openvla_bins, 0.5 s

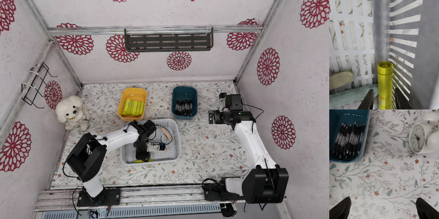R 283 35 888, -3 -1 100, 100 -4 3, 91. L -98 259 911, 13 73 67, 8 67 -74, 30. Camera 951, 1 -55 -83

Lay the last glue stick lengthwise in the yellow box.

128 128 128 128 128 128 255 128 128 128 128 128 128 81
